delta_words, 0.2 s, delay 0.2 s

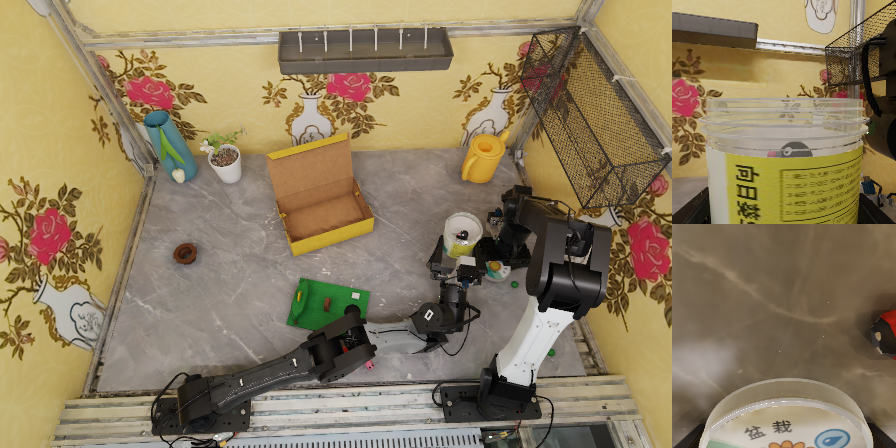R 397 906 459, 1 100 -4, 100 -1 -2, 81. L 266 767 447, 16 -40 90, 99 2 -17, 72. Camera 919, -1 84 55, 100 2 0

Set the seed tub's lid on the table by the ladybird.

R up 1 away 4 tipaway 1 close 7 L tipaway 0 close 10
